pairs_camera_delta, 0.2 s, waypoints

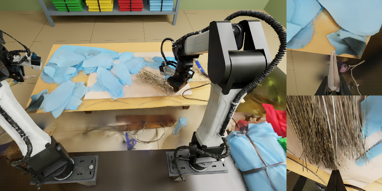R 159 -27 716, -2 59 80, 74 -54 41, 1. L -515 -75 622, -1 59 80, 25 78 -57, 19. Camera 586, 2 -59 -81

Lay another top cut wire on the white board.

R: position x=-3 y=-24 z=-35 rotation rx=+0.0 ry=-2.0 rz=-2.8 grip=-1 | L: position x=+0 y=+0 z=+0 rotation rx=-0.1 ry=+0.0 rz=+0.0 grip=-19
